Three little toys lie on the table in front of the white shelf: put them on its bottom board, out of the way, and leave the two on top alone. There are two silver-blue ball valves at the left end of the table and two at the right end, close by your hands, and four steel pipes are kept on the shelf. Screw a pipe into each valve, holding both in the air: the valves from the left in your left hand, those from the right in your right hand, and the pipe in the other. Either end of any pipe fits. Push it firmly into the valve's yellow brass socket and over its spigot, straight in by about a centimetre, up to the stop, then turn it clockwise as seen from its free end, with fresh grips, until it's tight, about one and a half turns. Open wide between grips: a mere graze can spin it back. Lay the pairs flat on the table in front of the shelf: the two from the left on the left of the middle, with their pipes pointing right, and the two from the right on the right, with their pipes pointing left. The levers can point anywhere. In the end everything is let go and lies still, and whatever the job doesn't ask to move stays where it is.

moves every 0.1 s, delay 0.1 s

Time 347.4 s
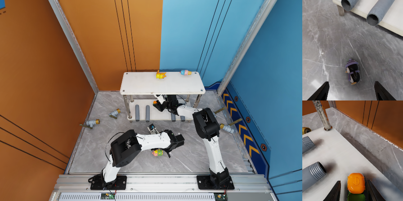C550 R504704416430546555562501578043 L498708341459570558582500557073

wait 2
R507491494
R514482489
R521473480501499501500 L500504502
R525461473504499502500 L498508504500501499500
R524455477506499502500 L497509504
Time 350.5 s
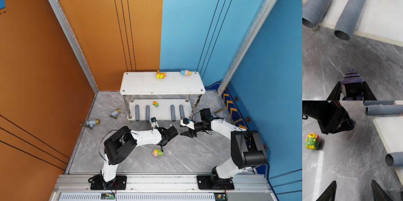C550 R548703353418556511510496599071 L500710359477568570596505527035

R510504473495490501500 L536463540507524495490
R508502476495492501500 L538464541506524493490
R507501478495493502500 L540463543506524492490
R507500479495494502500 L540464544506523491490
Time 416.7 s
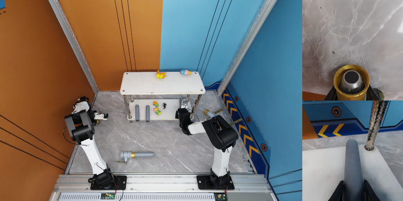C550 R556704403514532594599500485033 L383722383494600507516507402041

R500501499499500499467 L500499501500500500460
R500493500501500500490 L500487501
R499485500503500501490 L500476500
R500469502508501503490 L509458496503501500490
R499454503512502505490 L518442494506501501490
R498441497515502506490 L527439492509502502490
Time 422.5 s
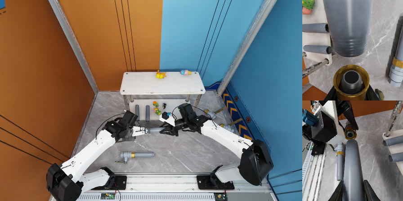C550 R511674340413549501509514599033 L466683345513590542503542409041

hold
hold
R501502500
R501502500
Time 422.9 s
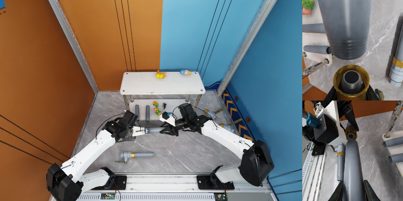C550 R511674340413549501509513599033 L466683345513590542503542409041

R501502500
R501502500
R501502500
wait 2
R498502500
R494502500501501500490
R492502500
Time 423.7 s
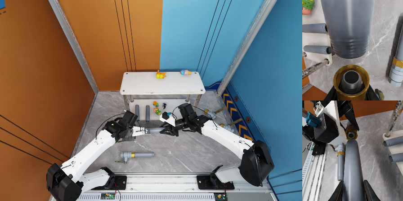C550 R510674339413549501508514599033 L466683345513590542503542409041

R491503501501503501490
R491504504501504501490
R492505505501504501490
R493508504500504500490
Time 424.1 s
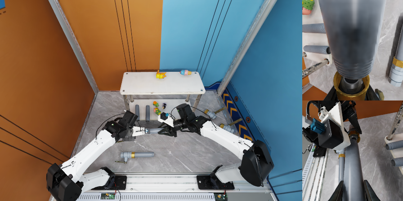C550 R507672339412547501508513599033 L466683345513590542503542409041

R493510503500504500490
R493512503500504499490
R493513503499504499490
R496512505500504499490
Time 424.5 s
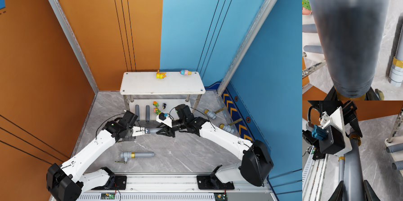C550 R505672338411546502508512599033 L466683345513590542503542409041

R498512506499504499490
R500513506499504498490
R500513505499503498490
R500513505499503498490
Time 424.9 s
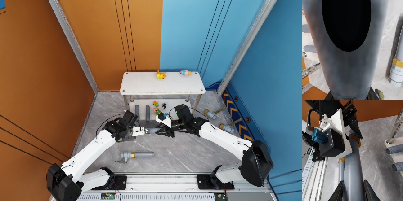C550 R504672338411546502509512599033 L466683345513590542503542409041

R500513505499503498490
R500512504499502498490
R500510503
R499506502
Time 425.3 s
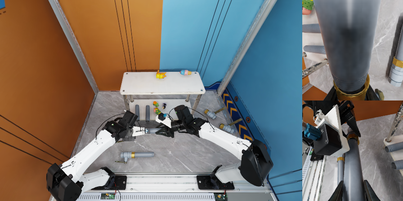C550 R505674339412547504511513599033 L466683345513590542503542409041

R500503501
hold
hold
hold
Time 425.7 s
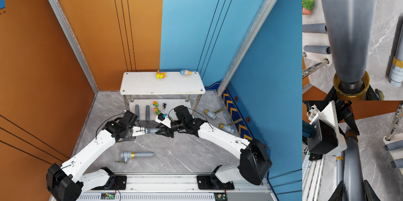C550 R505675339412547504512513598033 L466683345513590542503542409041

R498500499
R497500498
R495500499
R494500499
R494500501
R493498502
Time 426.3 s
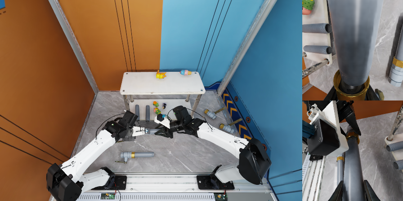C550 R503676339412548503511513599033 L466683345513590542503542409041

R494497502
R493497502
R495496503 L502499501
R496496503 L503499501
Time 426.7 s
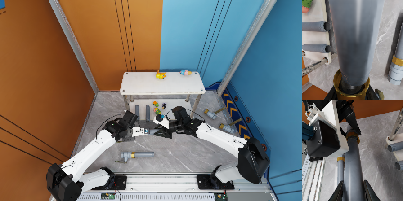C550 R502676338412548503511514598033 L465683345511590542502542409041

R496496503 L503498501
R496495503 L503498502
R492496503 L506497502501501497490
R489496502 L508496502502501496490
R490496502 L509496502501502496490
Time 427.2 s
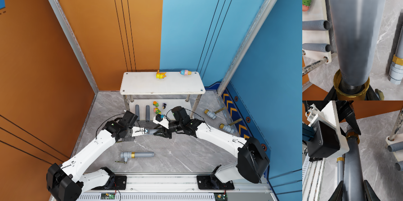C550 R501677339412548503511514598033 L464683345510590542503542409041

R491495501502499501490 L514495502502503494490
R492495501502499502490 L519493502502504491490
R492495501503499502490 L519493502502504491490
R493495501503499502490 L519493502502504491490
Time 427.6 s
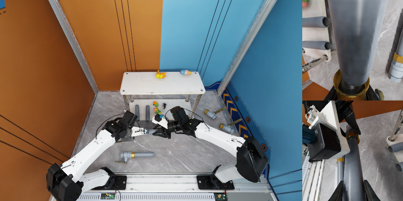C550 R500677339412548503511514598033 L463683345508590542503542409041

R493495501503499502490 L519493502502504491490
R493495501502499502490 L519493502502505491490
R494495501 L517495502502504492490
R495495502 L514496501501503494490
R496496502502500501490 L511497501501502495490
R496496502 L510497501501502495490
R496496502 L510497501501503495490
R496496502 L510498501501503495490
R496496502 L511497501501503495490
R497496502 L511497501501503495490
R497496502 L512497500501503495490
R498496501 L512498500501503495490
R498496501 L512498500501503495490
R498496501 L512498500501503495490
R498496501 L512498500501503495490
R498496501 L512498500501503495490
R498496501 L512498500501503495490
R498496501 L512498500501503495490
R498496501 L512498500501504495490
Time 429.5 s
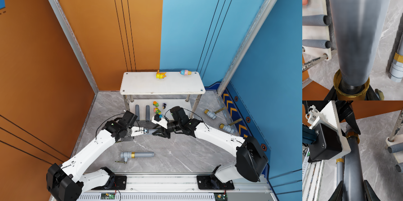C550 R500677339412548504512514598033 L463683345508590543504542410041

R498496501 L512498500501504495490
R503495501 L511498500501503495490
R509494501 L510498500500503496490
R519493500 L510498500501503496490
R529491499 L511498500501503496490
R535491497 L510499499500503496490
R537492493 L504501497499502498490
R533497489 L496503496
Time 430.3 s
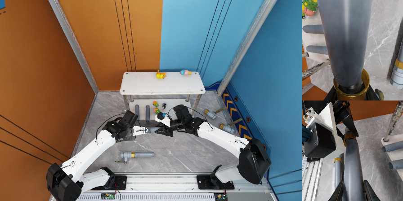C550 R506673342412546508514510599033 L468682346517588544503544410041

R530502485496497499490 L490504497498498504490
R522505483495496499490 L489503497499498505490
R517506483494496499490 L489503497499498505490
R514505484495497499490 L491503498499498504490
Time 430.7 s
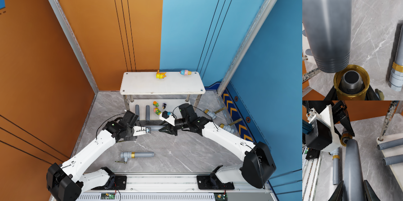C550 R510672342412547508513509599033 L468682345517589542503542409041

R513505485495497500490 L492502499500499503490
R513504486495497500490 L495501499
R513504486495497500490 L496501500
R511502488496498500490 L497501500
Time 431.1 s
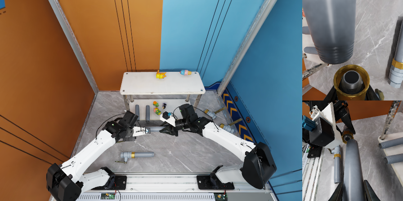C550 R512673341412547506512510599033 L467682345515589543503543410041

R506501491497498500490 L498502500
R503502494 L499502499
R501503498 L500502499
R497503500 L500502499
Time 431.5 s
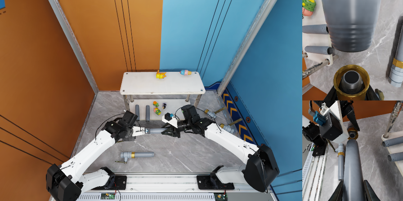C550 R513673338412547503510512599033 L466682345514589543503543410041

R492503501 L500502499
R488503502 L500502499
R484504503
R483505505
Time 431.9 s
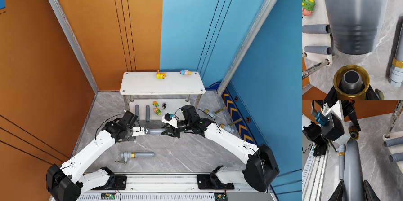C550 R512673337411546502509513599033 L466682345514589543503543410041

R484505508500503499490
R486504511501504499490
R487503512501504499490
R486502512502504499490
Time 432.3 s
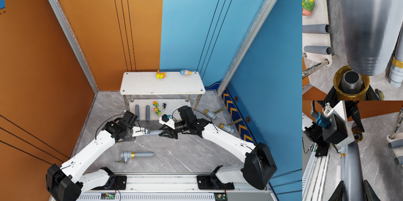C550 R509674336411546500507515599033 L466683345514589543503543410041

R486501512502504499490
R485499512503504499490
R485498512503504500490
R487496513503504500490
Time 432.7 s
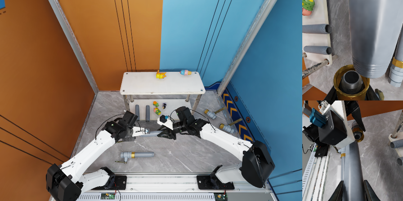C550 R507676336412548499507516598033 L466683345514589543503543410041

R489495514503504501490
R491494514504505501490
R491494513504504501490
R492494513504504500490
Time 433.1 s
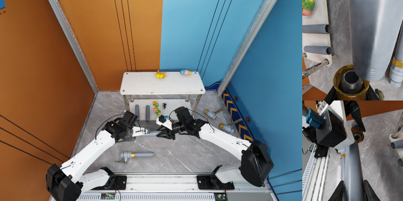C550 R506676336412547500508515598033 L466683345514589543503543410041

R492495512503504500490
R493495510503503500490
R496497508502503500490
R498498504
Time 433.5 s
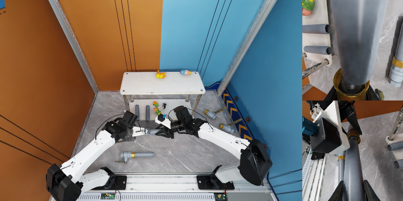C550 R504675338412547503511513599033 L466683345514589543503543410041

R499500502
hold
hold
hold
